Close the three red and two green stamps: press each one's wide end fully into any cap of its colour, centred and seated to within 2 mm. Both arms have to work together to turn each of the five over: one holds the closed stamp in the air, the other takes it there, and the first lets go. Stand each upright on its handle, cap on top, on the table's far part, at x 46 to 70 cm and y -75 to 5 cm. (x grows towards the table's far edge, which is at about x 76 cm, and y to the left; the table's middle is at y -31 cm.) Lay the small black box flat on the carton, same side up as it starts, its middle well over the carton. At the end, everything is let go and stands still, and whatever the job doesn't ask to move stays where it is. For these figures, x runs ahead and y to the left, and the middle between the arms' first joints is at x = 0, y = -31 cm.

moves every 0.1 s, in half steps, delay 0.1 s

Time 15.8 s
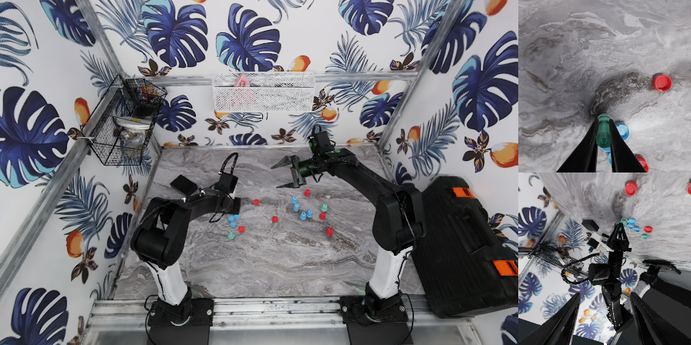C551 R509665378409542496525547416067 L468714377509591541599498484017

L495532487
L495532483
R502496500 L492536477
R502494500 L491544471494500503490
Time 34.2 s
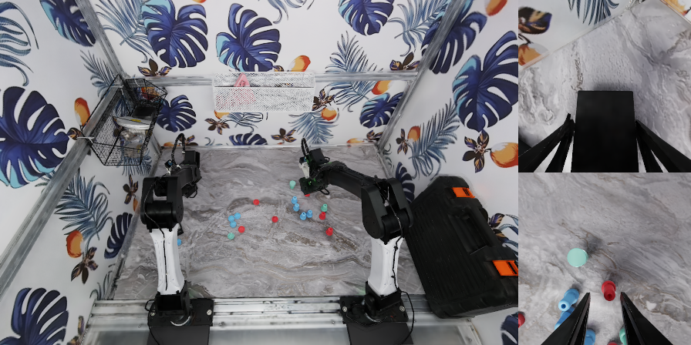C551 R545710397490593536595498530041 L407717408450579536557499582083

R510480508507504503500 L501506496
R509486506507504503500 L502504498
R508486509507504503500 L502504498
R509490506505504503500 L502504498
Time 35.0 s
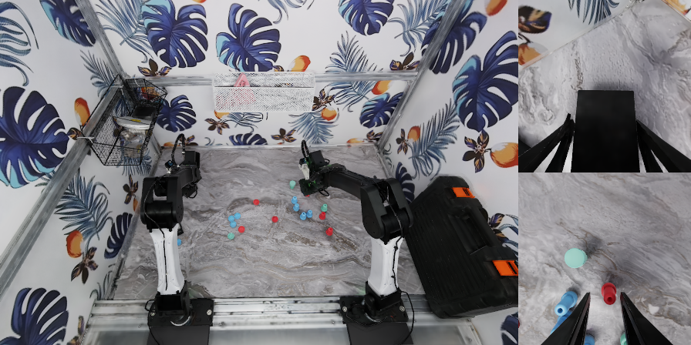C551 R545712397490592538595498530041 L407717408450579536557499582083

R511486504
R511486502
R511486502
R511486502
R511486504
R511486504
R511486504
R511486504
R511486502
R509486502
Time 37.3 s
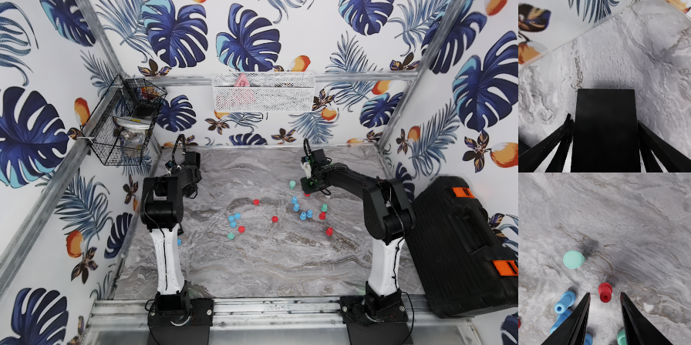C551 R547710398490591539596498529041 L407717408450579536557499582083

hold
hold
hold
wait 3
R498508500 L500500500500500500460
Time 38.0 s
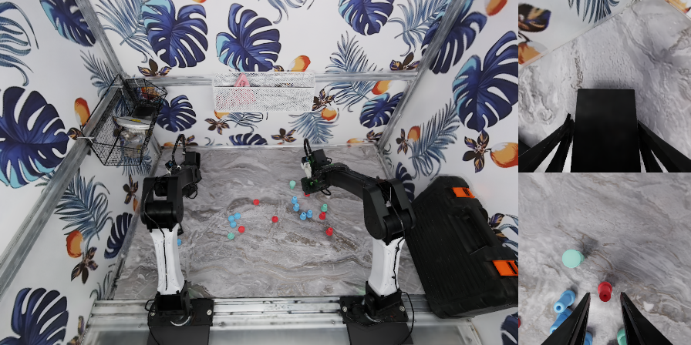C551 R547710398490592539596498529041 L407717408450579536557499582083

R498516502 L500498500500500500460
R498528502 L500500500500500500460
R498538502 L500500500500500500460
R498544502 L500500500500500500460
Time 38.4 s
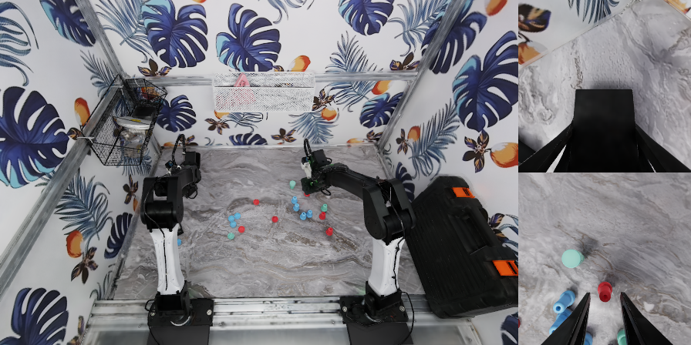C551 R547710398490592539596498529041 L407717408450579536557499582067

R497546505
R497542507 L500484500
R499542504 L500470498
R498538502 L499444484500506500490
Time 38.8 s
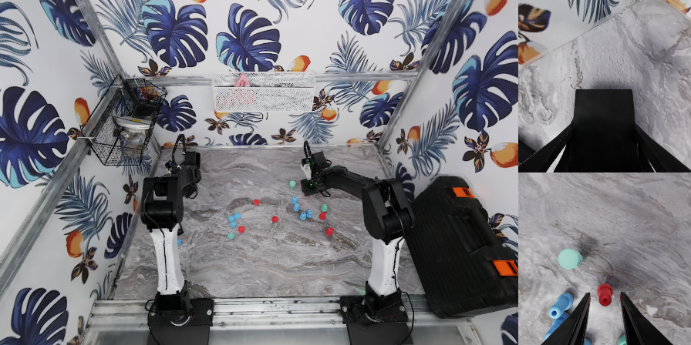C551 R547712398490591540596498529041 L407717408450579536557499582067

R500536500 L496418468500512500490
R498534500 L495404462500514500490
R500534500 L496404454506524499490
R500534500 L490418447510530498490
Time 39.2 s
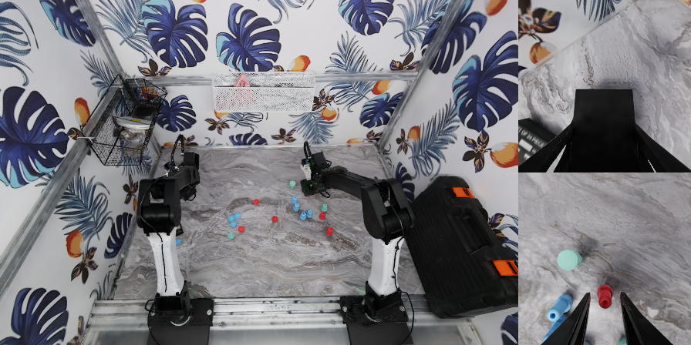C551 R547713398489591541596498529041 L408713402451580534560503580067

R500534500 L485438430508534499490
R500534500 L484450436512536498490
R500534498 L488452447516540499490
R500528498 L491452453518542499490
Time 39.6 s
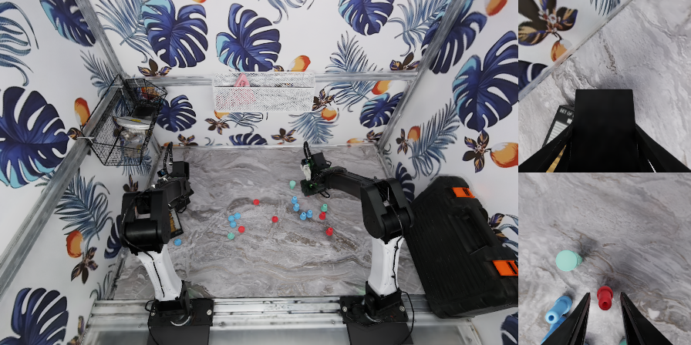C551 R547714398490591540596498529041 L406710385457583536569505572067

R500516498 L492452457520542500490
R498506502 L491454461520540500490
R498506502 L494456467520538500490
R500506500 L497458482520532500490
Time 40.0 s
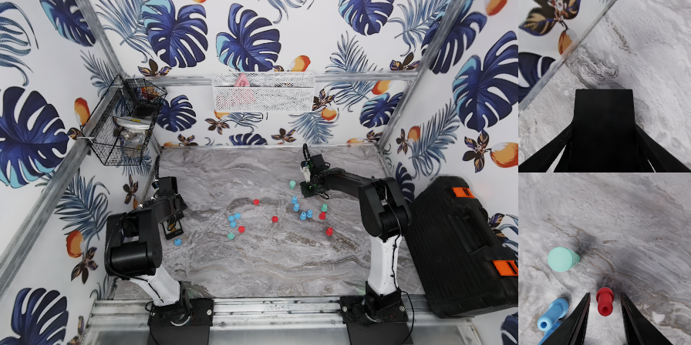C551 R547716398490592539596498529041 L404710371464583542579504561067

R498506500 L499466496520528500490
R500506500 L501472506520526500490
R500506500 L499478508520522500490
R500506500 L498472513521518502490
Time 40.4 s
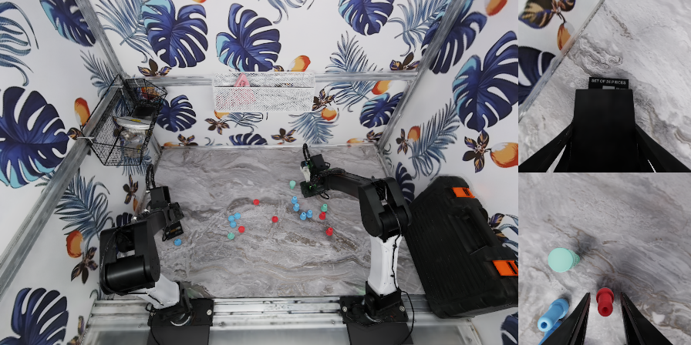C551 R547716398490591539596498529041 L403711365469583546585502553067

R500506500 L499476516519514503490
R500506500 L500480520514512501490
R500506500 L502484520514510501490
R500506498 L501488518512508500490
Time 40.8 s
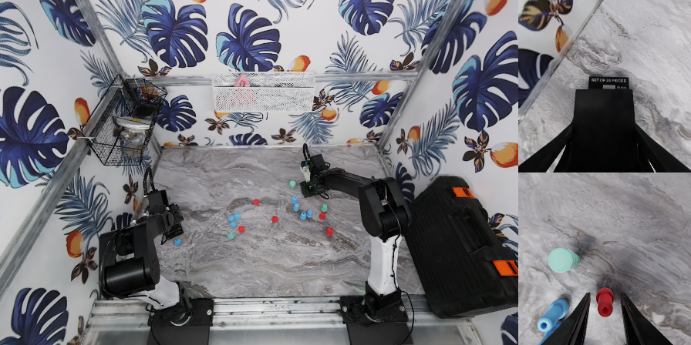C551 R547716398490591539596498529041 L403712364470582550587501549067

R500504498 L501492518512506500490
L501496518510506498490
L501496516510506498490
L503496514508506499490
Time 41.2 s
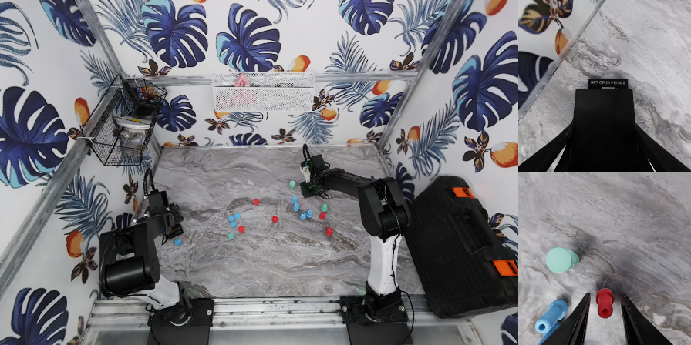C551 R547717398490592539596498529041 L403712365470580552587501549067

L504494509506506497490
L503494508506506497490
L503494508504506497490
L503494508504506497490
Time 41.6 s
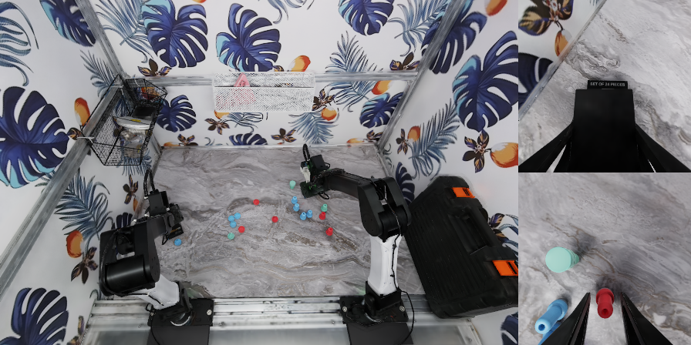C551 R547717398490592539596498529041 L402712366470579553587501549067

L503494508504506497490
L503494508504506497490
L503494508504506497490
L503494508504506497490
L503494508504506497490
L503494508504506497490
L503494508504506497490
L503494508
L503494508
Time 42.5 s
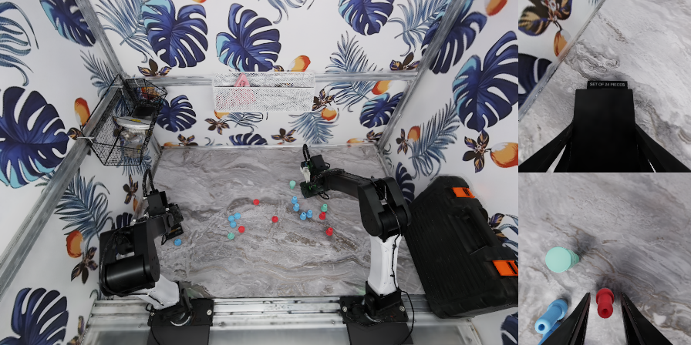C551 R547717398490592539596498529041 L402712366471580553588500548067

L503494506
L503494506
L503494506
L501494506
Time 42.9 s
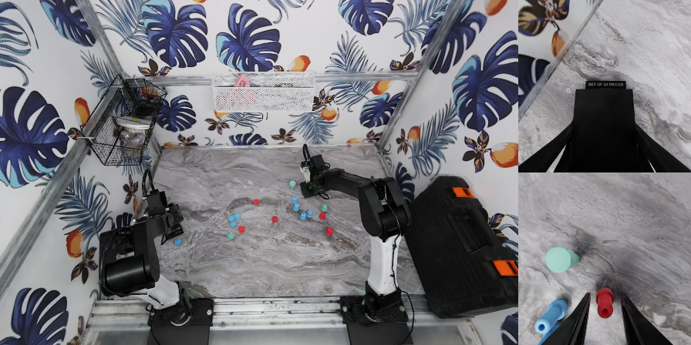C551 R547717398490592539596498529041 L403712366472580554588499547067

L499494504
L499494504
L499494504
L501494504
L501494504
L499494504
R500500500500500500471 L501498504
R500500500500500500471 L501504504
R500500500500500500485 L499504504502500502525
